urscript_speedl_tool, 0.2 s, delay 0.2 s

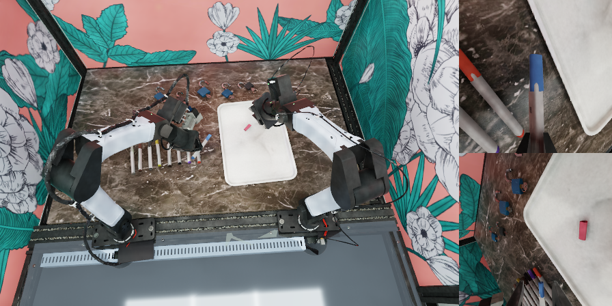R 70 739 553, -46 71 53, 47 70 -53, 25. L -125 817 454, 50 86 12, 84 -45 -31, 11. Camera 888, -2 88 47, 100 2 0

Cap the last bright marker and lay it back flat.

speedl(in_tool([0.024, 0.011, -0.007, 0.02, 0.03, 0.00]), a=5) # right
rq_move(181) # right
speedl(in_tool([0.012, 0.012, 0.025, 0.33, 0.16, -0.18]), a=5) # left
rq_move(255) # left
